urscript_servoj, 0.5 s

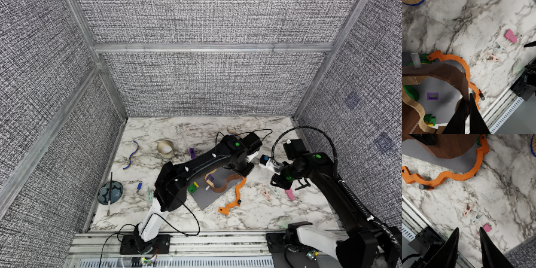R joints 7 67 59 -69 -10 -45, 212 -246 153, 19 20 -96, 80 -61 3, 33. L joints -57 123 119 -67 5 -11, 254 -114 159, 11 -32 -94, -74 -66 14, 4. Camera -127 75 880, 64 -1 -77, -1 -100 0
servoj([0.1242, 1.1722, 1.0224, -1.2047, -0.1724, -0.7850]) # right
rq_move(163) # right
servoj([-0.9914, 2.1402, 2.0685, -1.1632, 0.0854, -0.1888]) # left
rq_move(243) # left

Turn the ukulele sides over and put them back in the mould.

servoj([0.1371, 1.1662, 1.0516, -1.3249, -0.1047, -0.7210]) # right
rq_move(160) # right
servoj([-1.0247, 2.2013, 2.0499, -1.2454, -0.0060, -0.0895]) # left
rq_move(255) # left
